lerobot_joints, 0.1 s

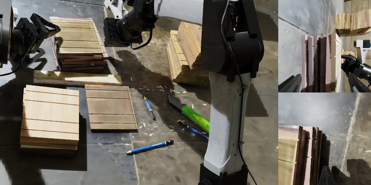R joints 12 123 90 -32 -8 5, 492 -104 46, 39 23 -89, 18 -97 -17, 0. L joints -5 123 61 31 51 -57, 474 60 63, 47 -82 -33, 4 -35 94, 81. Camera -252 200 738, 59 -37 -72, -23 -93 28
{"right_j1.pos": 11.5, "right_j2.pos": 123.4, "right_j3.pos": 90.4, "right_j4.pos": -31.6, "right_j5.pos": -8.5, "right_j6.pos": 5.2, "right_grip.pos": 0, "left_j1.pos": -4.8, "left_j2.pos": 123.4, "left_j3.pos": 60.6, "left_j4.pos": 31.5, "left_j5.pos": 50.9, "left_j6.pos": -56.7, "left_grip.pos": 85}

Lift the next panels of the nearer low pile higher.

{"right_j1.pos": 11.4, "right_j2.pos": 122.8, "right_j3.pos": 90.3, "right_j4.pos": -31.8, "right_j5.pos": -8.7, "right_j6.pos": 5.1, "right_grip.pos": 0, "left_j1.pos": -4.8, "left_j2.pos": 123.5, "left_j3.pos": 60.6, "left_j4.pos": 31.5, "left_j5.pos": 50.9, "left_j6.pos": -56.7, "left_grip.pos": 85}
